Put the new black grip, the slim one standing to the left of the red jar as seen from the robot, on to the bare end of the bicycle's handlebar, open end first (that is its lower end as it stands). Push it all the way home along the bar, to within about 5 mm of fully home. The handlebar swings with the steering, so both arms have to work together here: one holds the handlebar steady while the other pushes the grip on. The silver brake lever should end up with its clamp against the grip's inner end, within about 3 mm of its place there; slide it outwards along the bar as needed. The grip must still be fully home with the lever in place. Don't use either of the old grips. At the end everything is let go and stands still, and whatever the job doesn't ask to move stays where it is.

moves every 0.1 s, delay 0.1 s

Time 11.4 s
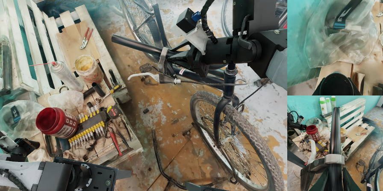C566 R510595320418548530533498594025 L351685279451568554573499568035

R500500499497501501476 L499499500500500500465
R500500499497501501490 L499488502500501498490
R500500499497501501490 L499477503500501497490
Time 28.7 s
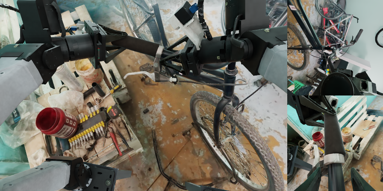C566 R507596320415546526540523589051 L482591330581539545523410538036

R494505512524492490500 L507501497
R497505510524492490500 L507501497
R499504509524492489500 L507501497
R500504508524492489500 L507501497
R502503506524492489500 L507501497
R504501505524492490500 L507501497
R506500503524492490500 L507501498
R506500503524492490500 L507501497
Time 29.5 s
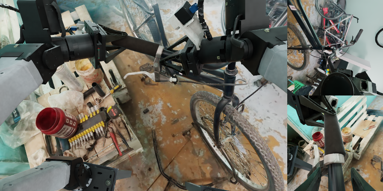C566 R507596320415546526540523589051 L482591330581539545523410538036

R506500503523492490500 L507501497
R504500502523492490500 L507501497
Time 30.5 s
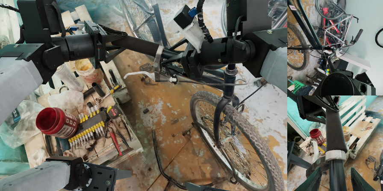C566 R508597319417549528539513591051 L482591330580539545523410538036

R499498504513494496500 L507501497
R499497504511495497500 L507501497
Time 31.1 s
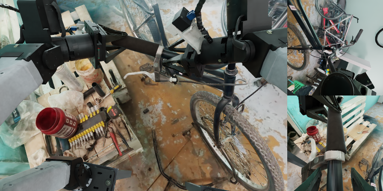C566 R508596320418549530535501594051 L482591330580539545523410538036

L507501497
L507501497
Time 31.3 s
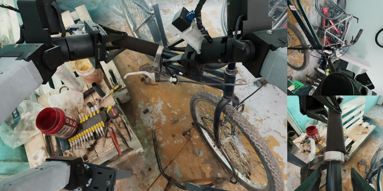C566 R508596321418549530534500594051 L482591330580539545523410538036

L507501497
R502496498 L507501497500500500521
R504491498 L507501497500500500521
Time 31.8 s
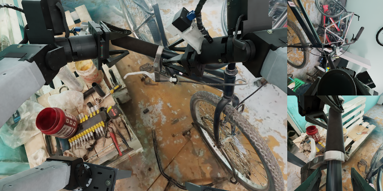C566 R509595321418549530535501594051 L485591328582539541523411539055

R517469491 L475486494501497501500
R519469487 L468481489
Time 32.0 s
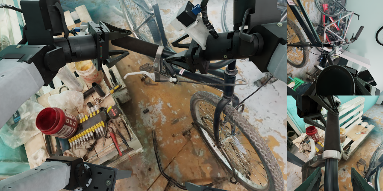C566 R512591321418549531536499593051 L482590328582539542522411539055

R518475485 L467477487
R515481485498498501500 L471477486
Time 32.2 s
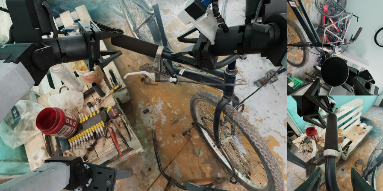C566 R515586321419548532536498593051 L477586326581538544521410539055

R511486485497497501500 L477483485
R508487486497498501500 L481489486
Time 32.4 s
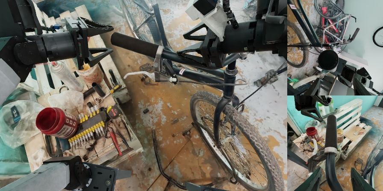C566 R517585319419549532536499593051 L473582325581538544521410538055

R505489489498498502500 L488494489
R504490490498498502500 L489494491
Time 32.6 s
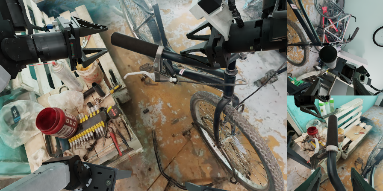C566 R518584319419549531535499594051 L471581323581538544521410539055

R503490491498498502500 L490493493
R504489492 L488492495
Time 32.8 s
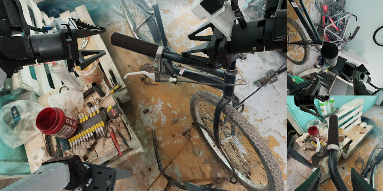C566 R519583318418549530535500594051 L470581322582538542521411540055

R503490493 L488492496
R504491493 L489493495
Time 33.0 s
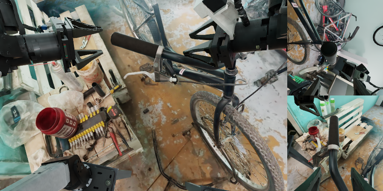C566 R520582317418549530534499594051 L469580321582538543521410539055

R503491493 L489493496
R503491494 L489494496
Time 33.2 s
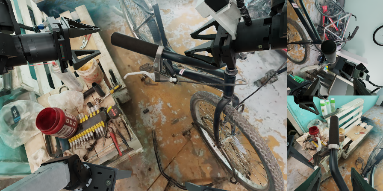C566 R520582317418549530534499594051 L468578320582538543522410539055

R502493494 L491496498
R501494495 L494498499
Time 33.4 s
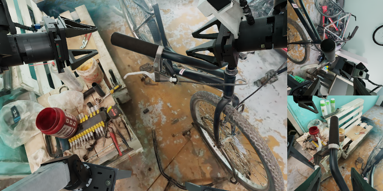C566 R521581317418549530534499594051 L467577320582538543522410538055

R500495495 L496500500
R500494496 L495500501
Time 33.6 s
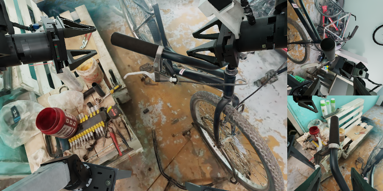C566 R521581317418549530534499594051 L467577319582538543522410538055

R499495496 L495500502
R500495496 L495500502
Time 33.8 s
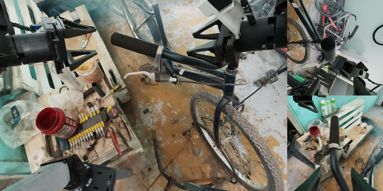C566 R521581316418549530534500594051 L467577319582538543522410538055

R500496497 L496500503
R500497498 L497501502
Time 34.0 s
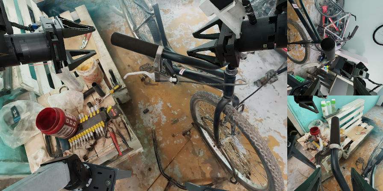C566 R521580316418549529534501594051 L466577319582538543522410538055

R499498499 L498502502
L498502501
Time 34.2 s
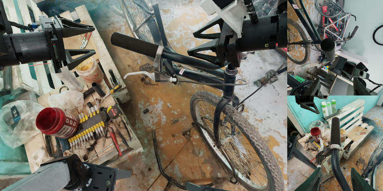C566 R521580316417548529534501594051 L466577319582538543522410538055

hold
hold
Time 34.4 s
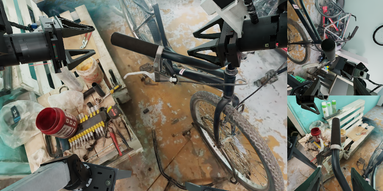C566 R521580316417548529533501594051 L466577320582539543522410538055

hold
hold
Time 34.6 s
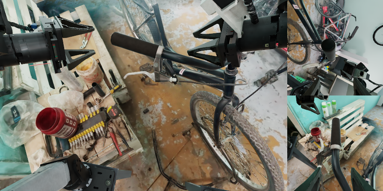C566 R521580316417548529533501594051 L466577320582539543522410538055

hold
hold
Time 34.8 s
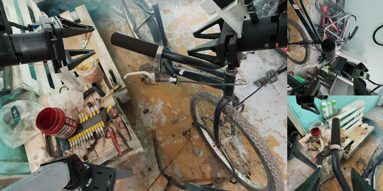C566 R521580316417548529533501594051 L466577320581539543522410538055

hold
hold
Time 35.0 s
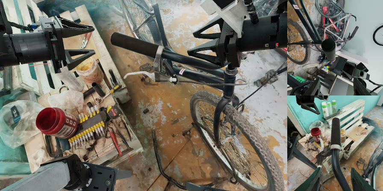C566 R521580316417548529533501594051 L466577320581539543522410538055

hold
hold
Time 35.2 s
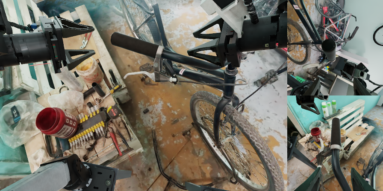C566 R521580316417548529533501594051 L466577320581539543523410538055

hold
hold
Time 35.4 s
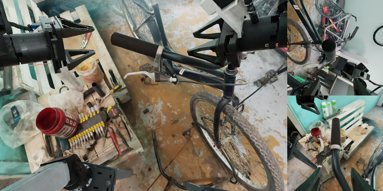C566 R521580316417548529533501594051 L465577320581539543523410538055

hold
hold
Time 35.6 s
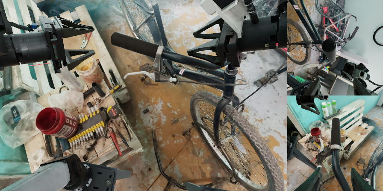C566 R521580316417548529533501594051 L465577320581539543523410538055

done
